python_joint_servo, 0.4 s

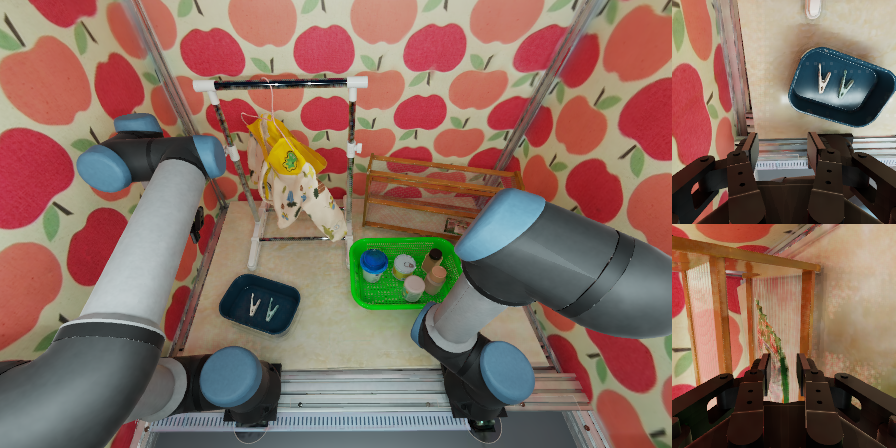R joints -222 -94 129 8 69 -110, 436 -398 139, 73 -19 -65, -63 15 -76, 23. L joints -176 -105 104 -74 -89 4, 301 463 332, -26 0 -97, 0 -100 0, 44. Camera -137 63 893, 65 1 -76, -1 -100 -2
right.servo_j([-3.873, -1.632, 2.259, 0.145, 1.213, -1.913])
right.gripper.move(0.023)
left.servo_j([-3.073, -1.840, 1.819, -1.287, -1.554, 0.069])
left.gripper.move(0.044)

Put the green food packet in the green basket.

right.servo_j([-3.803, -1.885, 2.159, 0.764, 1.279, -2.003])
right.gripper.move(0.000)
